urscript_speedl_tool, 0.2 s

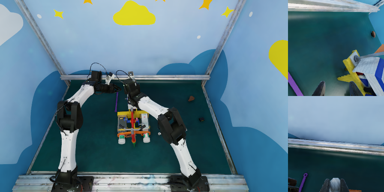R -81 685 660, -11 36 93, 99 1 12, 14. L -182 757 668, 76 55 35, 65 -61 -45, 35. Camera 871, 0 78 63, 100 0 0

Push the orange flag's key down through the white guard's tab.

speedl(in_tool([0.000, -0.010, -0.004, 0.71, -0.01, -0.29]), a=5) # right
rq_move(255) # right
speedl(in_tool([0.000, 0.000, 0.000, 0.00, 0.00, 0.00]), a=5) # left
rq_move(160) # left
